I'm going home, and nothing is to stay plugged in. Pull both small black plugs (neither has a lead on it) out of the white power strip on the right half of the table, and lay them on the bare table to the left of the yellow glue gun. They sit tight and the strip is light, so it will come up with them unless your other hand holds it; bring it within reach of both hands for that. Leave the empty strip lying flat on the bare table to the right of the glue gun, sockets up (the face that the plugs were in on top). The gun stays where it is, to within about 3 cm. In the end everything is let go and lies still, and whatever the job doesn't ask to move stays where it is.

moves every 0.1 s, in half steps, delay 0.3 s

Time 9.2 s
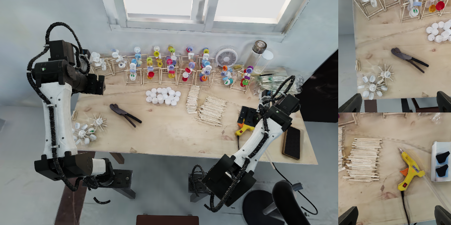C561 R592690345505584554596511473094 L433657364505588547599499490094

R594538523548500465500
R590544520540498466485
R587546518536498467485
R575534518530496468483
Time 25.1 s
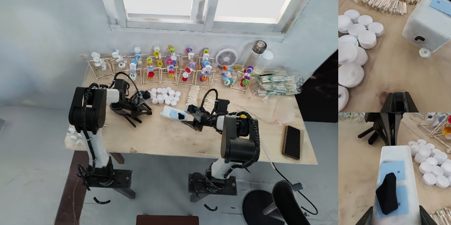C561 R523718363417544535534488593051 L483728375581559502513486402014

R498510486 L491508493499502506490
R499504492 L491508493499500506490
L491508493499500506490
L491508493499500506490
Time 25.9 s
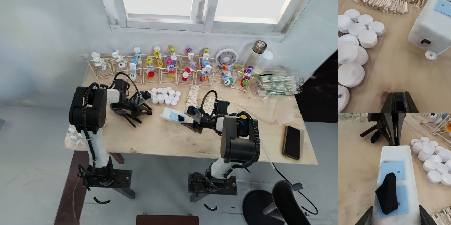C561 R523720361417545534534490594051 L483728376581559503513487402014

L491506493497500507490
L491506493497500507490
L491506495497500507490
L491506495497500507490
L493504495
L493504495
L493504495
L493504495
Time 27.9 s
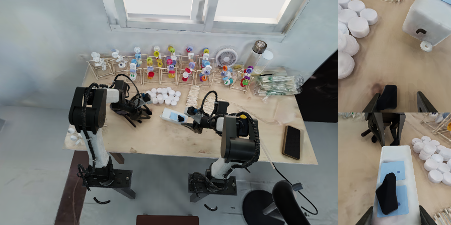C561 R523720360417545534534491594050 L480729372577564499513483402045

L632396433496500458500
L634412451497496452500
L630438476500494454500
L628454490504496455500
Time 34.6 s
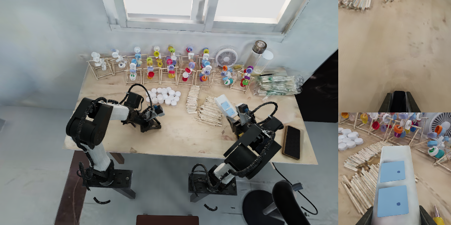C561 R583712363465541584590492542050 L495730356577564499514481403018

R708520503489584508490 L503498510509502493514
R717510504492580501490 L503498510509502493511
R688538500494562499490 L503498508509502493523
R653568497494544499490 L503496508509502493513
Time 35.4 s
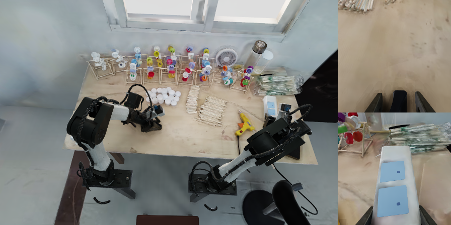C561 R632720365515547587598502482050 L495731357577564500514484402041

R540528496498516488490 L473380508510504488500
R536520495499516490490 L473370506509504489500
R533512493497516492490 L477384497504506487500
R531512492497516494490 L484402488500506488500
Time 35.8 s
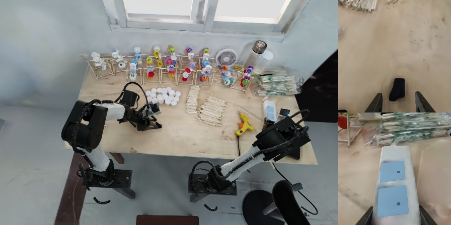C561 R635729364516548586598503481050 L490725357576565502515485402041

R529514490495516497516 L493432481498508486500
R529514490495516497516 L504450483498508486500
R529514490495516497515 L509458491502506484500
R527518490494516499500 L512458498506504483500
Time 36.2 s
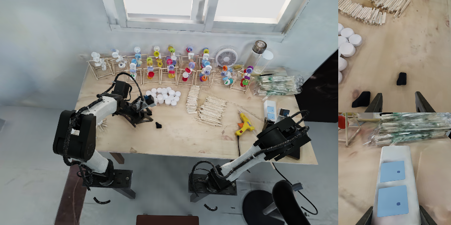C561 R636729365517547587598501481051 L485712360575566504516488402041

R525520488494516501500 L513456504508504483500
R523522489494516501500 L513456506510504482500
R519502477494516501500 L513456506510504482500
R516484467492516501500 L513456508510504482500
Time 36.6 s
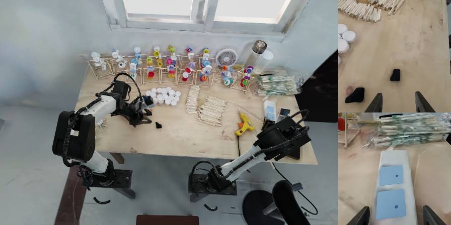C561 R637728365518546587598499481065 L484711357574567501515484402041

R512458456492516503500 L513456508510504482500
R505436449492514503500 L513456508510504482500
R496420442492512503500 L513456508510504482500
R485424435489510506500 L513456508510502482500
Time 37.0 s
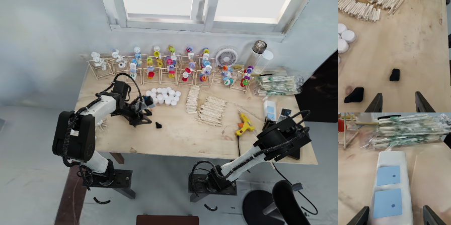C561 R638726364519545587598499479065 L484711357574567500515484402041

R481448440487510510500 L513456508510502482500
R481468448486510512500 L514456510510502482500
R487500465486510514500 L513456508510502482500
R495516477488510512500 L513456508510502482500
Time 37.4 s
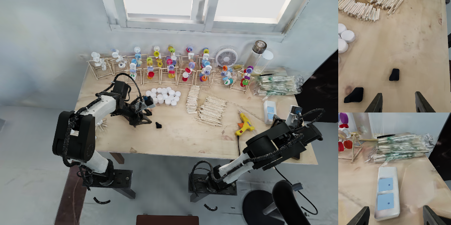C561 R638708358522542588597495477065 L484711357574567500515484402041

R503520481489510510500 L514456510510502482500
R508516485491510505500 L513456508510502482500
R510514484490510503500 L513456508510502482500
R512512486490510501500 L514456510510502482500
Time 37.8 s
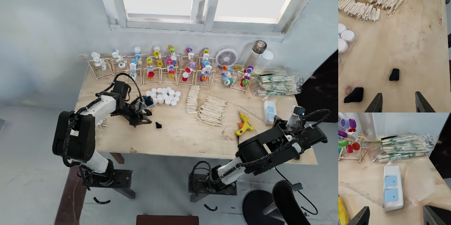C561 R635704354520544588598499478065 L484711357574567500515484402041

R514512486490512501500 L514456510510502482500
R514512486490512501500 L514456510510502482500
R514512486492512501500 L513456508510502482500
R514512486492512501500 L513456508510502482500
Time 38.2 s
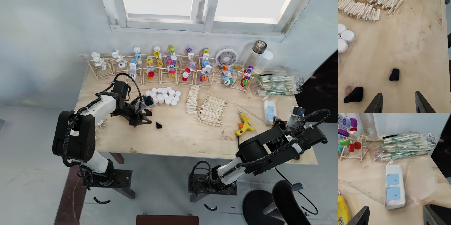C561 R635704354519545587598500479065 L484711357574567500515484402041

R514512486492512501500 L513458508510502482500
R514512486490512501500 L513464508508502485500
R514512486490512501500 L511466509508502485500
R514512486492512501500 L511466509508502485500
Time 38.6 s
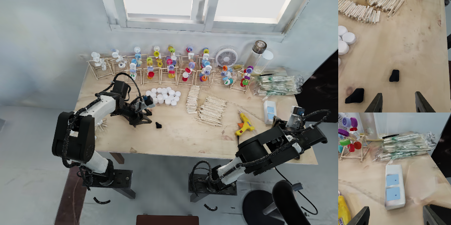C561 R635704354519545587598500479065 L484710357575566500514484402041

R514510488492512499500 L511466509508502485500
R514510488492512499500 L511466509508502487500
R514510488492510499500 L511466509508502487500
R514510488492512499500 L511466509508502487500
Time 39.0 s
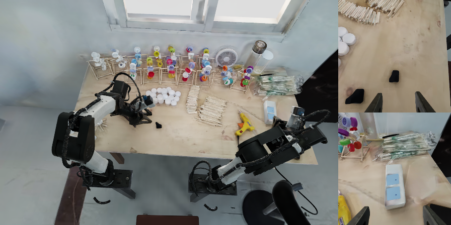C561 R635704354519545587598500478065 L484710357575566500514484402041

R514510488492512499500 L511466509508502487500
R514510488492512499500 L511468509508502487500
R514510488492512499500 L511466509508502487500
R514510488492510499500 L509470509506502487500
R513510490492510501500 L507476507507502489500
R509508491494508501500 L507478507505502489500
R507506493494506501500 L507480505505502491500
R505506493496506501500 L507480505505502491500
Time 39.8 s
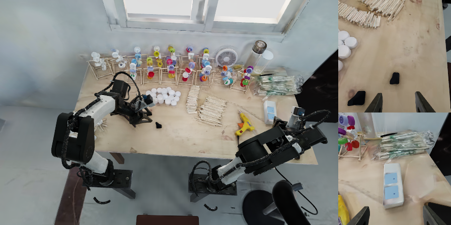C561 R635705353521546586597499477065 L485709357576564501514485402041

R505506493496506501500 L507482503505502491500
R505504495496506501500 L507482503505502491500
R505504493496506501500 L507482503505502491500
R505504495496506501500 L507482503505502491500
R505504495496504501500 L507482503505502491500
R503504495496504501500 L505484503505502493500
R503504495496504501500 L505488503505502495500
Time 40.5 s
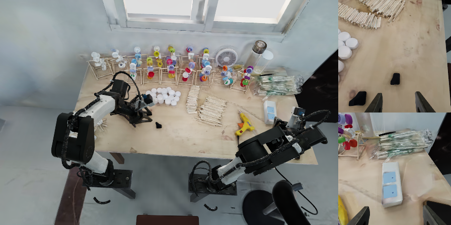C561 R636705353522546586597499476065 L485708357577564501514485402041

R503504495496504501500 L503492504
R503504495496504501500 L503494504
R503504495496504501500 L503496504
R503504495 L503496504
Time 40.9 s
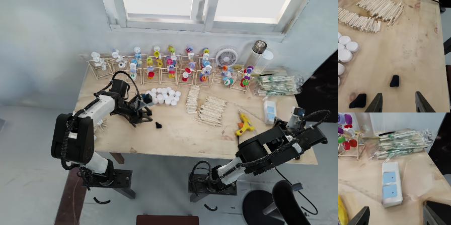C561 R636705353522546586597499476065 L485707357578562501513486402041

R503502495 L503496504
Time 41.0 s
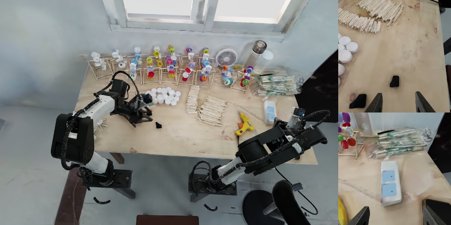C561 R636706352523548585597499475065 L485707357579562501513486402041

done
